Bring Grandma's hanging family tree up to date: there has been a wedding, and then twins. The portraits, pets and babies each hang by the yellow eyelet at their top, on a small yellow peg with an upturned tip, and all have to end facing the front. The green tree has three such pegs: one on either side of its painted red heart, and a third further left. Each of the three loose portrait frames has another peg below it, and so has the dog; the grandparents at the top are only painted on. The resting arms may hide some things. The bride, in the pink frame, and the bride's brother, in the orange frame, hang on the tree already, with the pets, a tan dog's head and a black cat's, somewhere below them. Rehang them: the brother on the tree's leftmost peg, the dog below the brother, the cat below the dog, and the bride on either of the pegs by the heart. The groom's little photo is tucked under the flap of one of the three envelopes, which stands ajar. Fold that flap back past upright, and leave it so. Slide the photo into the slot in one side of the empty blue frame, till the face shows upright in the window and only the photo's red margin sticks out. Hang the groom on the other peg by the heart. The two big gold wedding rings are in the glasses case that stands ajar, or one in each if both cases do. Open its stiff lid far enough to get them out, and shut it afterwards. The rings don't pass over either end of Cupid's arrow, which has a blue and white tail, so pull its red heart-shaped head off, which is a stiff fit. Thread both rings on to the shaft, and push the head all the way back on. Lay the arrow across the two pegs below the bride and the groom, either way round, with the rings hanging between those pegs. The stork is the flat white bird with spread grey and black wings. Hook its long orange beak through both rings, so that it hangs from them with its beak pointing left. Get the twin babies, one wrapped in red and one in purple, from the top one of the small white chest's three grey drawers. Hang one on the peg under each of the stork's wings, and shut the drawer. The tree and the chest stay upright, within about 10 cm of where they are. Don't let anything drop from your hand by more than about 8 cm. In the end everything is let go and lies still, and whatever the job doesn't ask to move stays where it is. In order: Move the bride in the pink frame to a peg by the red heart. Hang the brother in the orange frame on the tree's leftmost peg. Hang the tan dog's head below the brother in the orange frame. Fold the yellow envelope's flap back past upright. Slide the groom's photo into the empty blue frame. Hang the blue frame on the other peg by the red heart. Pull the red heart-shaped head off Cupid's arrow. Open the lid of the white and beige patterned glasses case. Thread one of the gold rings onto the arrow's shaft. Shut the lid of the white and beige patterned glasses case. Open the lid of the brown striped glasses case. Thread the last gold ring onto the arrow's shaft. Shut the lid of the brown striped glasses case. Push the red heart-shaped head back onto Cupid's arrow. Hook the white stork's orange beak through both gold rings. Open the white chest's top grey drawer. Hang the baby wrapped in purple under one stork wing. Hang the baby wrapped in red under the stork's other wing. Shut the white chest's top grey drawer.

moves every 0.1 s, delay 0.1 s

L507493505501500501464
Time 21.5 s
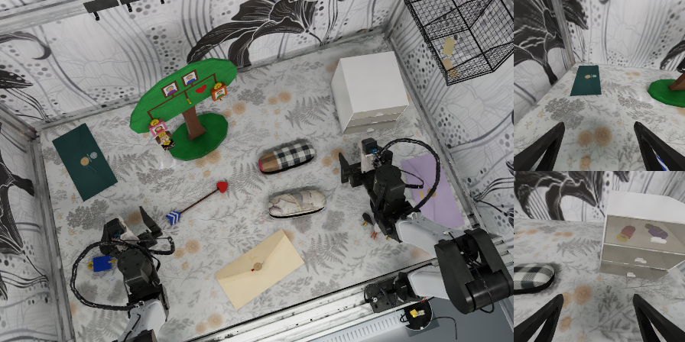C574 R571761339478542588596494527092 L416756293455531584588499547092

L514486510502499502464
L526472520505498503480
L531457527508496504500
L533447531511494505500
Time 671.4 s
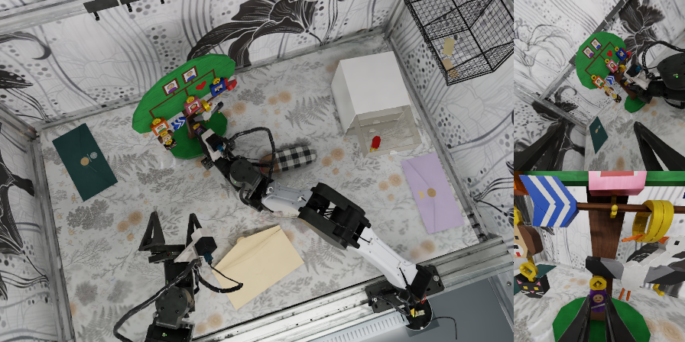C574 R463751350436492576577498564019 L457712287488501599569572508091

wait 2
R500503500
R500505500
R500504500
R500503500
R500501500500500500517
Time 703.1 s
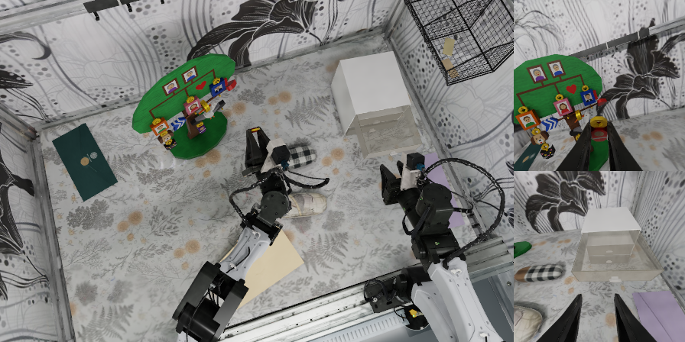C574 R588746323480543588598506519044 L500717337468482593589527536019

R506508514510504498500 L486535518490486485490
R504504510509503499500 L484540524491484482490
R503505505505503500500 L479548525490483481490
R503499502505502500500 L479546517490486487490
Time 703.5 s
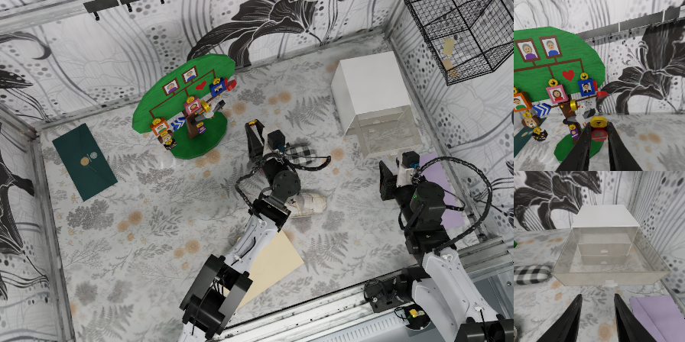C574 R589750327484540590599502517044 L498722344455493589588514546019

R502498501504502500500 L477551512490486488490
R502501500 L477553509491487489490
R502504499 L480549509493488489490
R502505498 L477546510493489491490
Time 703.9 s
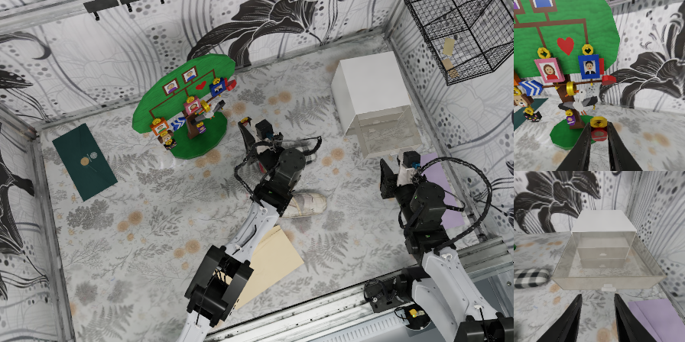C574 R589749328484537592599501517044 L493733349444506583583506556019

R502505498 L476541510494490492490
R502505498 L478533509495492494490
R502505498 L479525509496494496490
R502505498 L482519509496496498490
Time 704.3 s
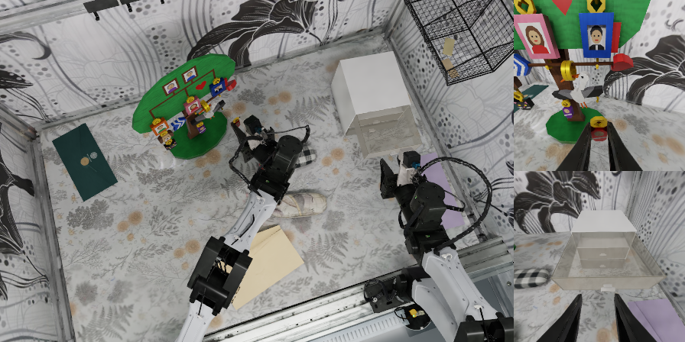C574 R589748328484537592599500517044 L488742353438514577578501562019

R502505498 L486514510497498500490
R502505498 L489512509
R501505498 L491512508
R501505498 L492512508
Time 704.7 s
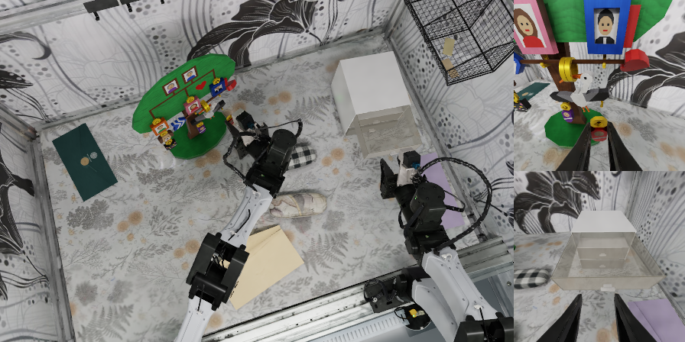C574 R589748328485536592599500516044 L484743355436516576577500564019

R501505498 L492511509
R501505498 L491510509
R501505498 L491509509497500501490
R501505498 L493509506497500501490
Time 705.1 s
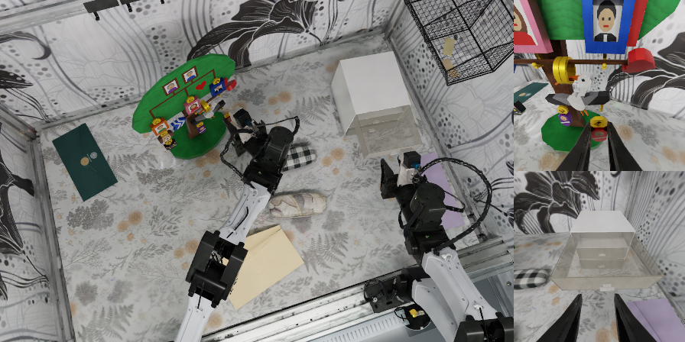C574 R590749328485536592599500516044 L483744357437516576577499564019

R500504499 L495510504497500502490
R500504499 L497511502496500502490
R500504499 L497512502496500502490
R500504499 L497512502496500502490
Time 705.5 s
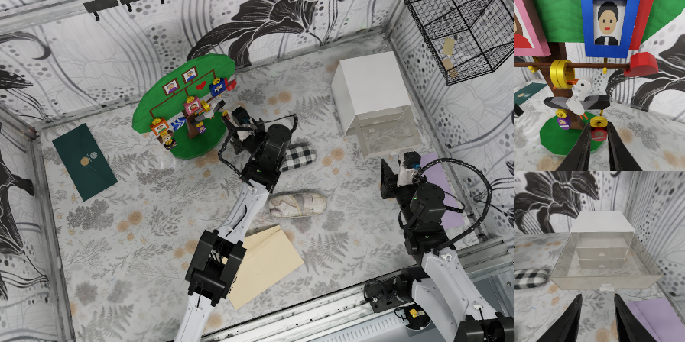C574 R590749328485536592599500516044 L482743358436516576576499564019

R500504499 L497512501496500502490
R500505499 L497512501496500502490
R501505498 L497512501497500502490
R501505498 L497512501497500502490
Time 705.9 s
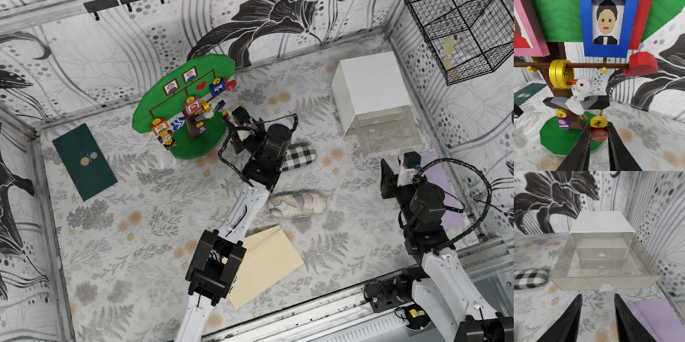C574 R590749328486536592599500515044 L482743358436516575576499564019

R500505498 L497511501497500502490
R500504499 L497511501497500502490
R500504499 L497511501497500502490
R500504499 L497511501497500502490
R500504498 L497511501497500502490
R500504498 L497510501497500501490
R500504499 L497508501
R500504499 L497504500
R500504499 L498502500
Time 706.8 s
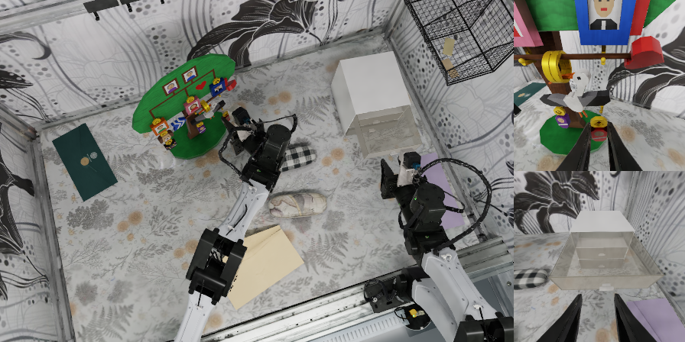C574 R590749328486536592599500515044 L482746359436517575576502564019

R500504499 L499502500
R500504499
R500504499
R500504499
R500502499
hold
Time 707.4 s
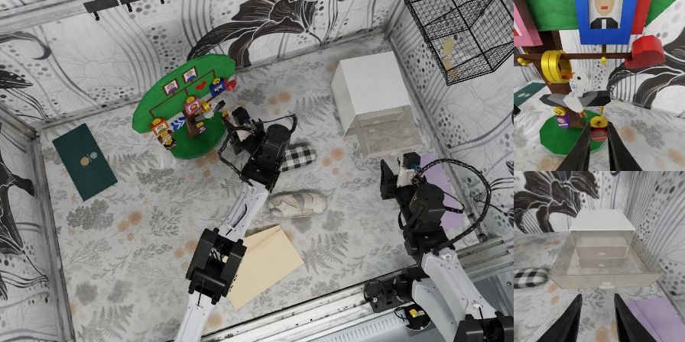C574 R590750328486536592599500515044 L481746359436517575577502564019

hold
hold
hold
hold
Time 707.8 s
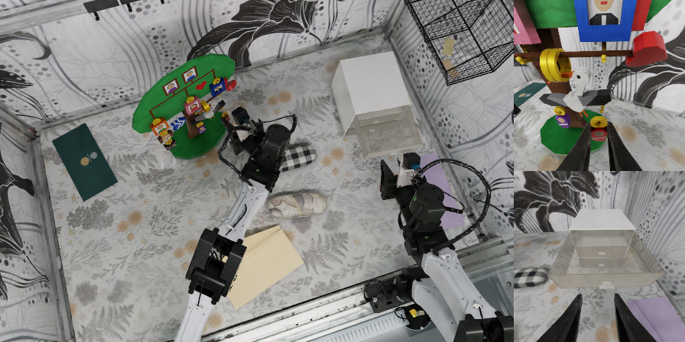C574 R590750328486537592599500515044 L481746359436517575577503564019

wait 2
L500500502
L500502504
L500502503
L500501502
hold
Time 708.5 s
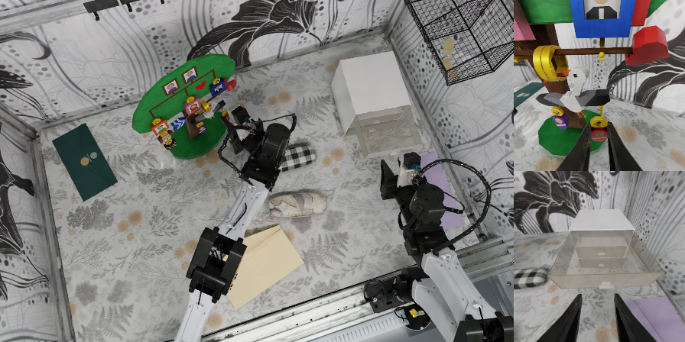C574 R590749328486536592599500515044 L481747359436518575576503564019

hold
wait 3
L499499502500501500490
L498499503500502500490
L498499503
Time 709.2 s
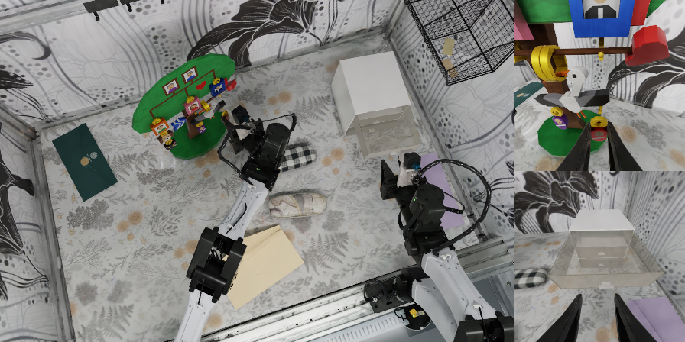C574 R590749328486536592599501515044 L481747360437518575577502564019

L498498502
L499498501
L501498500
L501498500
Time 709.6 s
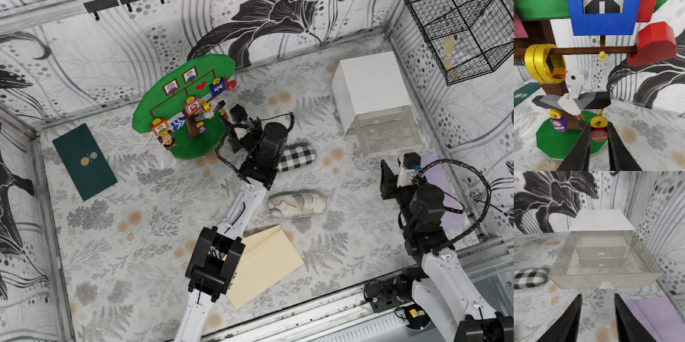C574 R590749328486536592599501515044 L480747360437518576577502564019

L501498500
L501498500
L501497500
L501498500
L501498500
L501497500
L501498500
L501497500
L501497500
L501498500
L501498500
L501498500
L501498500
L501497500
L501498500
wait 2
